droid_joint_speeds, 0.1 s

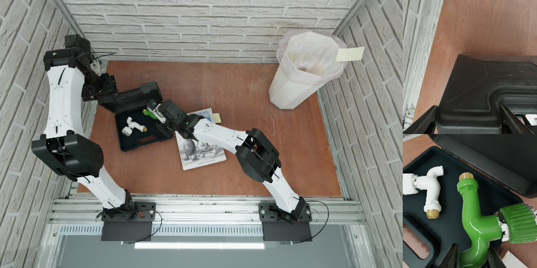R joints 55 135 105 -14 0 -2, 366 199 75, 42 58 -70, 82 -57 2, 28. L joints 11 111 116 -81 -2 -7, 404 387 220, 23 8 -97, 31 -95 0, 73. Camera -12 37 844, 38 -1 -92, 0 -100 2

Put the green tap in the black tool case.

[-0.01, 0.24, 0.29, -0.05, -0.05, 0.00, 1.00, 0.00, 0.00, 0.00, 0.00, 0.00, 0.00, 0.21]
